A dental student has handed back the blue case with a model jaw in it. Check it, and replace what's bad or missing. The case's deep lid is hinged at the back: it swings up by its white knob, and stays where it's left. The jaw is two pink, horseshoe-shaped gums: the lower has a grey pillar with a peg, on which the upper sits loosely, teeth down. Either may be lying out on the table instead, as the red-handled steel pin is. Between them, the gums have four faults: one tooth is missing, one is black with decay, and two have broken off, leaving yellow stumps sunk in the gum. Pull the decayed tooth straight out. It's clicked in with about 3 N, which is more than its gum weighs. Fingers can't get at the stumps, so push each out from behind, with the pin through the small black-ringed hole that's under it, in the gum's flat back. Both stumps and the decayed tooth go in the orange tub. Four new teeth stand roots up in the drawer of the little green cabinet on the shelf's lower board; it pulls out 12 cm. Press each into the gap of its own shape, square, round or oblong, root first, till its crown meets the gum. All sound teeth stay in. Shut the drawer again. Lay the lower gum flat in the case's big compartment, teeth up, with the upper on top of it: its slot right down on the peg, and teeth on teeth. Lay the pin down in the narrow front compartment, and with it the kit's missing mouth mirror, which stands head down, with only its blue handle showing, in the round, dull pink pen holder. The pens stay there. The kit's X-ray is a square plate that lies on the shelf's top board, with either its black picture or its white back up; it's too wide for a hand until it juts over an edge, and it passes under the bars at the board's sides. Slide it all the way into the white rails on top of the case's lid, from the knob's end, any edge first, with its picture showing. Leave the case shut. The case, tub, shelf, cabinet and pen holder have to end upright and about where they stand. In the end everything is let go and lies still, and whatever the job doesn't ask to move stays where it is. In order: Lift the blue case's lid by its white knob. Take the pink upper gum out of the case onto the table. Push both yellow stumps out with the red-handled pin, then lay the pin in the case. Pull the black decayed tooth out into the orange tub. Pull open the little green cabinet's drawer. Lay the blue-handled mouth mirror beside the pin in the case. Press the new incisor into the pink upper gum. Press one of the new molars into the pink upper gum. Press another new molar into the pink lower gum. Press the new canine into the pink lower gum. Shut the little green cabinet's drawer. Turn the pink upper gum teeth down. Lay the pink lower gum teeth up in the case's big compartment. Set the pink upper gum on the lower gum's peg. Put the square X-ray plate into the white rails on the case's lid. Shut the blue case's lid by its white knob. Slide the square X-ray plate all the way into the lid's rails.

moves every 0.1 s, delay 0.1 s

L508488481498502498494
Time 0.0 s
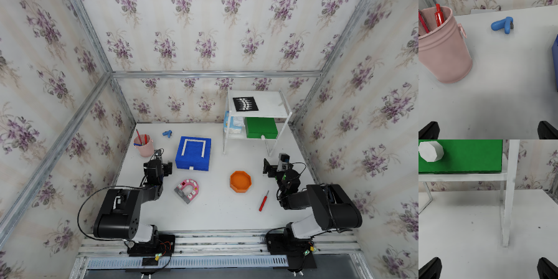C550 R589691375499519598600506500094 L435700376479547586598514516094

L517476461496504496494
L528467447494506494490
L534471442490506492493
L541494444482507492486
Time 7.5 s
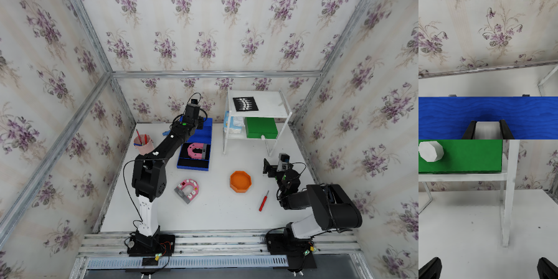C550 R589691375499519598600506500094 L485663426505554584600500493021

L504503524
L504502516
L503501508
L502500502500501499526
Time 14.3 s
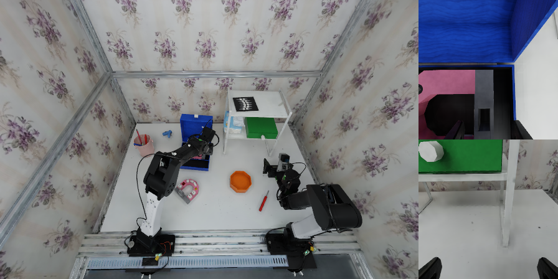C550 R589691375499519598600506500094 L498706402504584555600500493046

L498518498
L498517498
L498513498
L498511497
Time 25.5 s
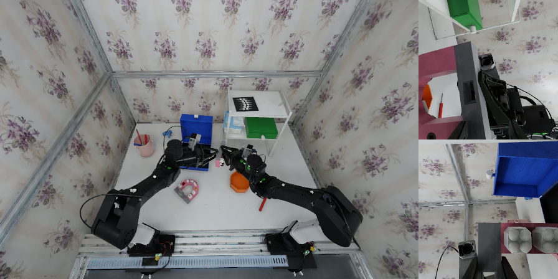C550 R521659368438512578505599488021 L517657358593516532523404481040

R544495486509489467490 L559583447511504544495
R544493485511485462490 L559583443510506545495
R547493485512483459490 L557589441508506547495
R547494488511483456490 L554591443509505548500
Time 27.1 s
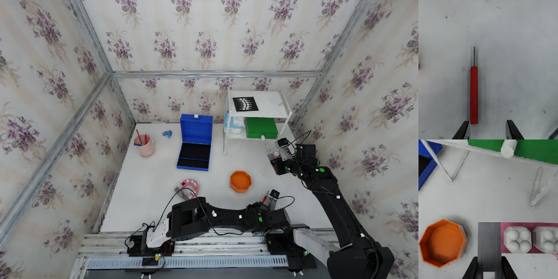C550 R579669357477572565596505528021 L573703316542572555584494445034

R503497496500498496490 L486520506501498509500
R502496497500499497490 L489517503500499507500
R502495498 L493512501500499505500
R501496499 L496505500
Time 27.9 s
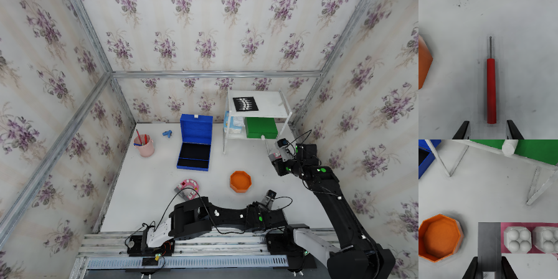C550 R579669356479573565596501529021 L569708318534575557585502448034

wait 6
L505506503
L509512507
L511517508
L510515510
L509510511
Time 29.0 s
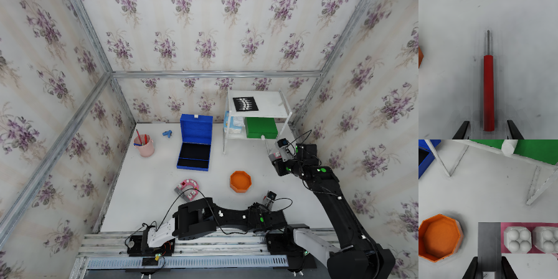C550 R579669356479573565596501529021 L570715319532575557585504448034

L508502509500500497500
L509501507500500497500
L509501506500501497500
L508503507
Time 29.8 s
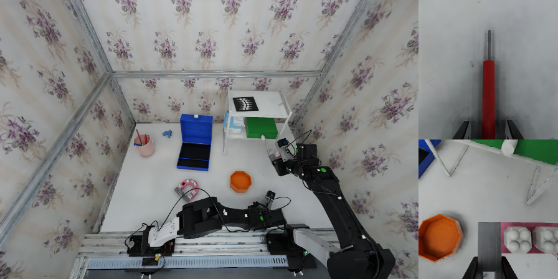C550 R579669356479573565596501529021 L572718322533574558586502449034

L504504504
L502504504
L502504503
L501504503
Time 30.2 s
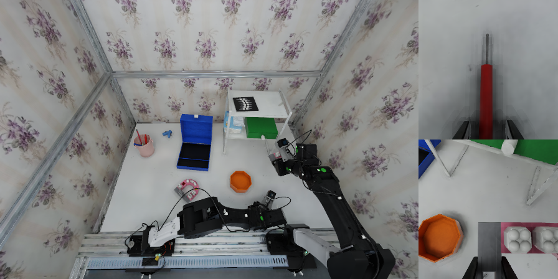C550 R579669356479573565596501529021 L573718322534574559586502449034

L501504503
L501504502
L500504501
L499504499499500501466
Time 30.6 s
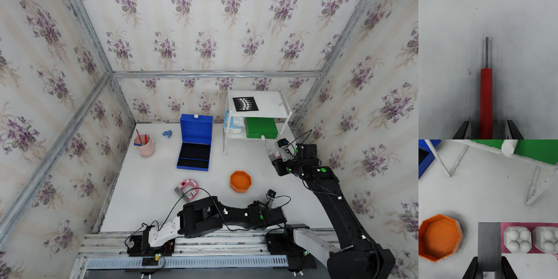C550 R579669356479573565596501529021 L574718323534574558586501448024

L499504498499500501466
L499504497499500501487
L498504497499500501489
L498504497499500501489
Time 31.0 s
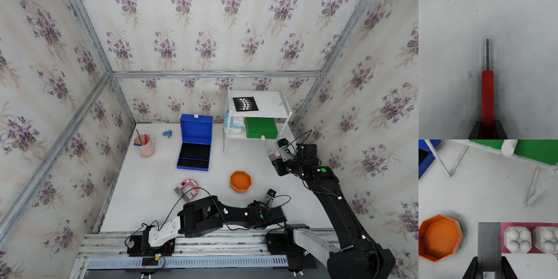C550 R579669356479573565596501529021 L574718324535573559586501449012

L498504497499501501489
L498504497
L498503497
L498503498
L498503498
L498503498
L498503498
L498503498
L497503499
L497503499
L497503499
L498503498
L498503498
L498503498
R488500501499503515490 L498487498
R476501501498505529490 L498472498
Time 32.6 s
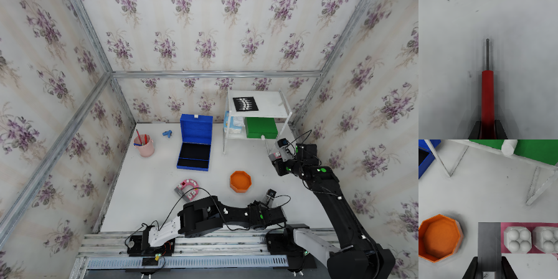C550 R579668356478572565596503529021 L574718324535573559586501449012

R465503501495506541490 L496457498
R459504500492506547490 L496441498
R456500501489504550490 L480440495499501500490
R455496501487503550490 L467439494500502497490
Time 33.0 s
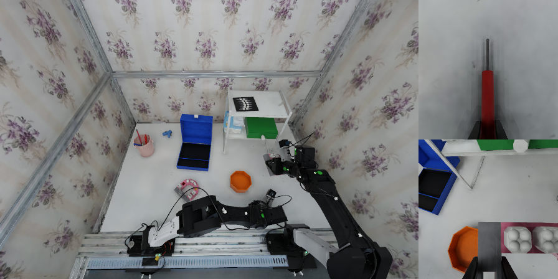C550 R570670357457564564589542519021 L570715321529579554584505447012

R453494501483500550490 L447445491500504496490
R453496501480497549490 L436454490500506496490
R451497500476494547490 L434462493500508495490
R451496497474491546490 L438465497500509493490
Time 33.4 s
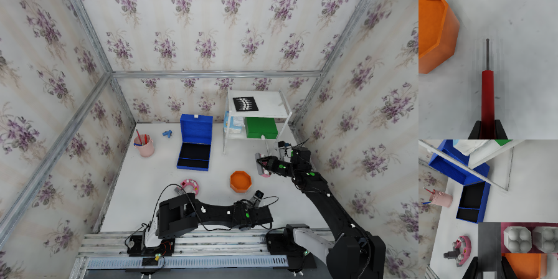C550 R557670359430546554556583502021 L541710314526585546580508440012

R451494496471488543490 L440466501500511491490
R453493495470486540490 L442466502500513490490
R459493494472485533490 L442468507501516489490
R465494491475485527490 L442470510501519489490
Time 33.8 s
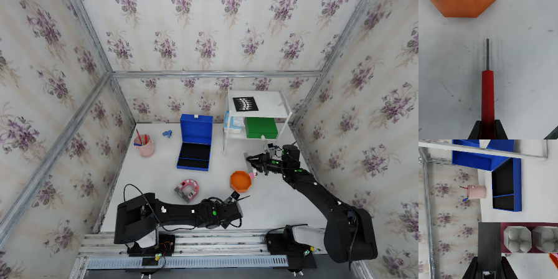C550 R545670361412529537524595480021 L515707313531588537573503431012

R474499490481488520490 L449473526504526487490
R481504490486490514490 L456476538506532485490
R487515490490492509490 L483479550510535484490
R491524491493494506490 L511478555515538482490
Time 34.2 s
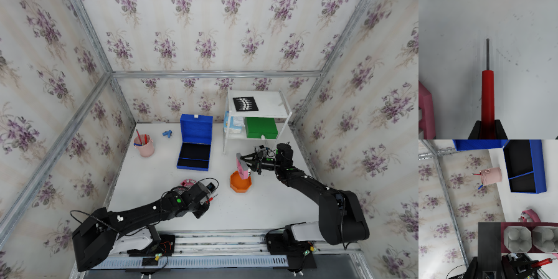C550 R541671361406521528512595470021 L495708326543586526561493421012

R493529491495495504490 L537477549517535483490
R494529490496495503490 L549471547520528482490
R494525491498496502490 L555467543521518483490
R495524491499496502490 L554471540519511486490
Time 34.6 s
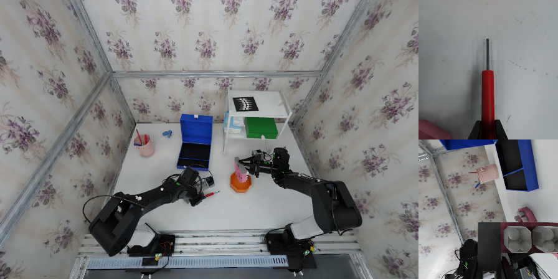C550 R541679361406520527511594467021 L502711333555582515541489409012

R495518491499496501490 L540473531516505489490
R495512491499496501490 L528471525514503491490
R496506491499496501490 L518468523513500491490
R496505490499496501490 L515468522512500492490
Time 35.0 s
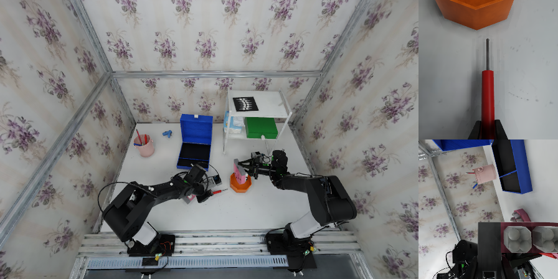C550 R540681361406519527510595469021 L509712335558580515536492407012

R496507490497496501490 L515469521512500492490
R496508490496496500490 L514469520512500492490
R496508491496497500490 L512473518511500493490
R497506493497498500490 L508479512508500495490
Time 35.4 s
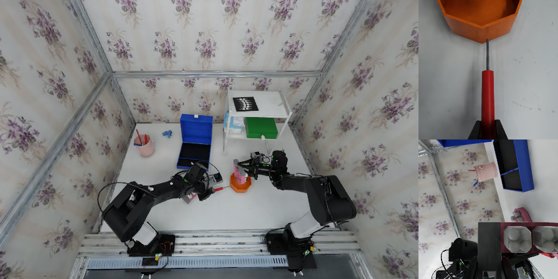C550 R540682360405518525510594469021 L512707339562576520535496406012

R499505496 L503488507505500498490
R500503499 L500496503
hold
L498502500
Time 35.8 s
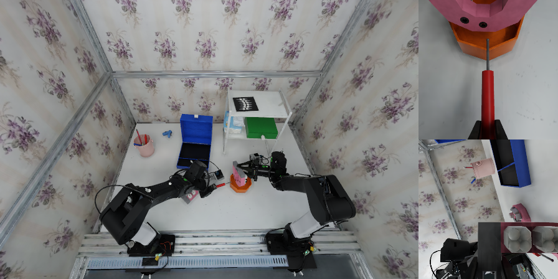C550 R539683359405519523511594467021 L513704340564573523534499406012

L498502500
L498502500
L499501499
hold
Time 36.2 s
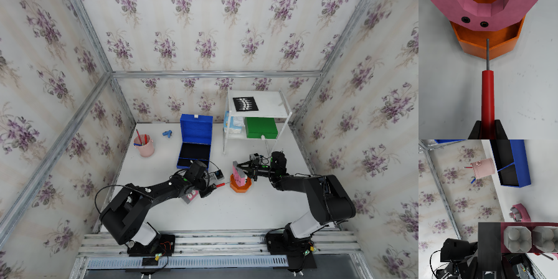C550 R539683359405519523511594467021 L513704341564573523535499406012

hold
hold
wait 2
L500502503499502500490
L500503506499504500490
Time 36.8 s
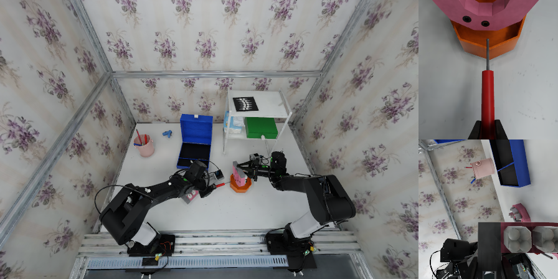C550 R539683358405519523511594467021 L513704340563574523535500406012

R500500500 L501503508499506500490
L501506507498506501490
L504509503497506501490
L506509500497506501490
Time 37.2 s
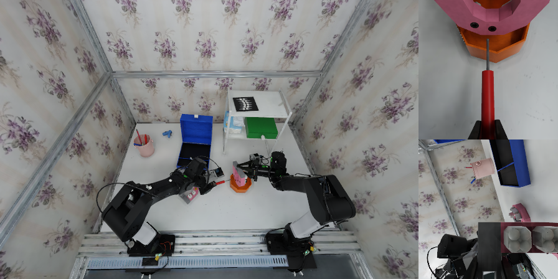C550 R539683358405519523511594467021 L513703344564574522532501405012

L506508499497505500490
L505507499497503500490
L503506498497502500490
L502506497497502500490
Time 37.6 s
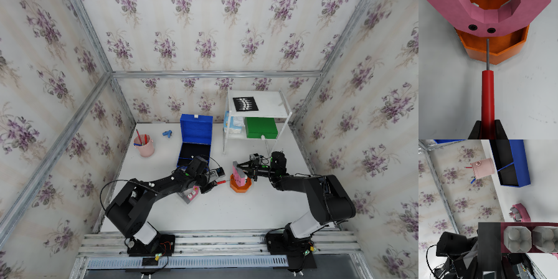C550 R539683358405519523511594467021 L514704345564574521530502405012

L502506497497502500490
L502507497497502500490
L502506497497502500490
L502505497497502500490
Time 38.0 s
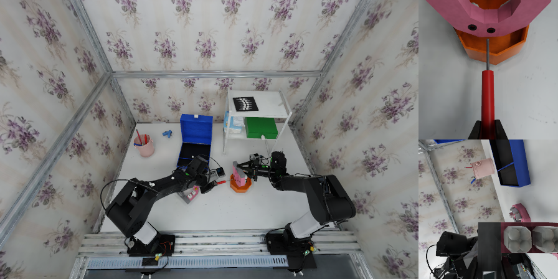C550 R539683358405519523511594467021 L514705344564574520529501404012

L501503498
hold
hold
hold
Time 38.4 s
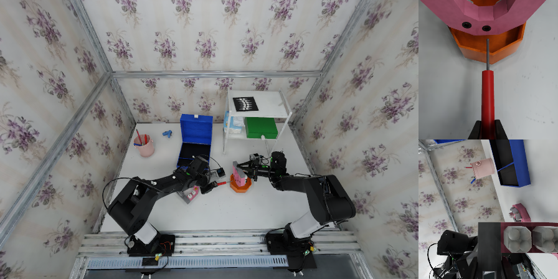C550 R539683358405519523511594467021 L515705344564574517527499404012

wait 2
L502500502
L505500504
L505500504
L506500502
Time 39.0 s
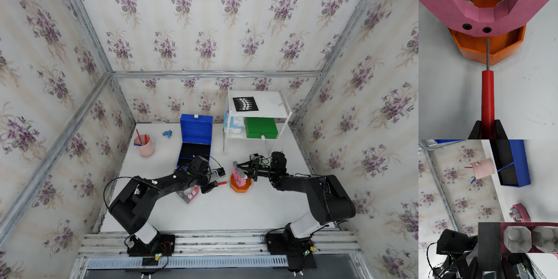C550 R539683358405519523511594467021 L516705345564574517527499404012

L507500501
L506500501
L504500501
L502500500
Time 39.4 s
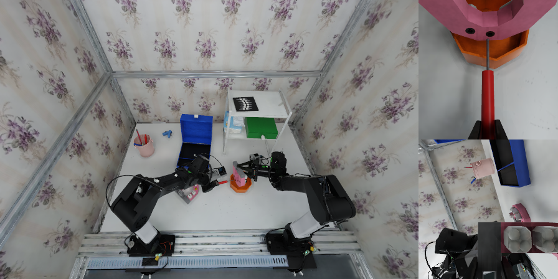C550 R539683358405519523511594467021 L517705345565574517527499404012

hold
hold
hold
hold
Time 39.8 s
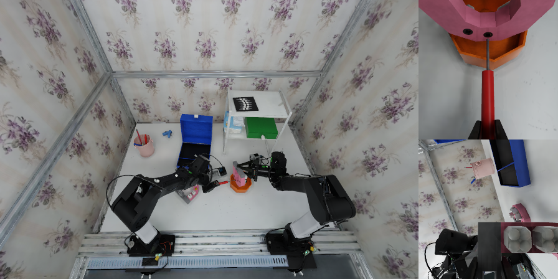C550 R539683358405519523511594467021 L517706345564575517528498404012

hold
hold
hold
hold
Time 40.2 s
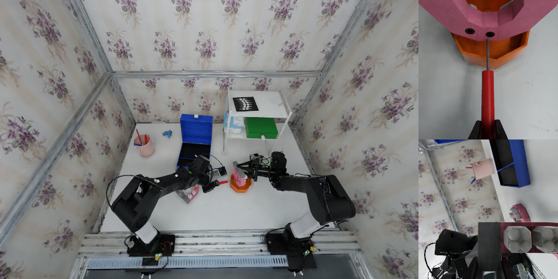C550 R539683358405519523511594467021 L517705345564575518528499404012

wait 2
L503500500
L506500501
L506500501
L504499501
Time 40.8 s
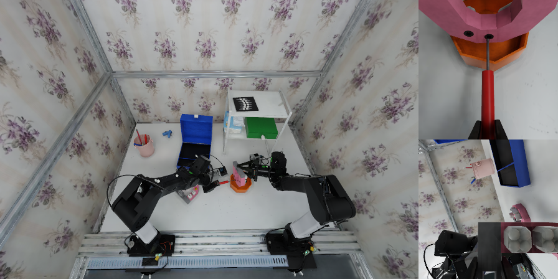C550 R539683358405519523511594467021 L518706345564575518528499404012

L501498500
L501498499
L501498499
L501497498
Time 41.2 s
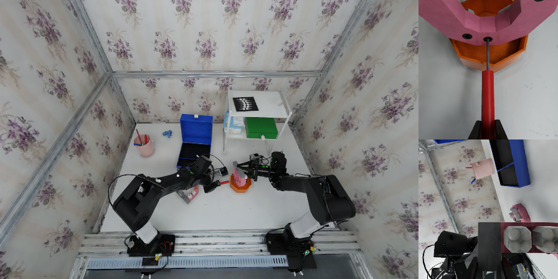C550 R539683358405519523511594467021 L519706345564575518528499404012

L501497498
L500497498
L500497498
L500497499
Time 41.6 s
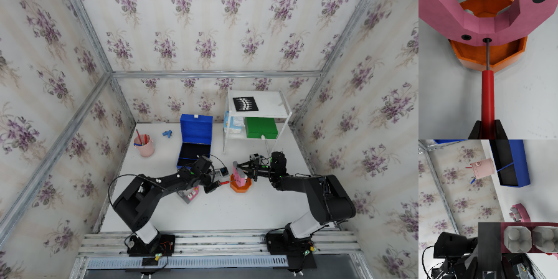C550 R539683358405519523511594467021 L519706345564575518528499404012

L501498500
L501498501
L502498502
L502498502
L502498502
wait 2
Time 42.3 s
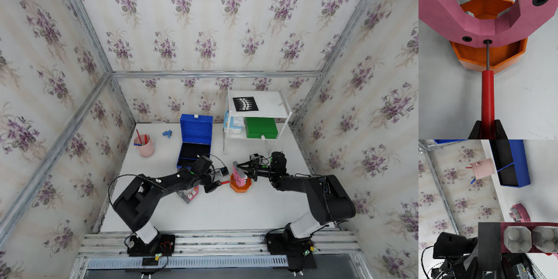C550 R539683358405519523511594467021 L519705345564575518528499404012

hold
hold
hold
hold
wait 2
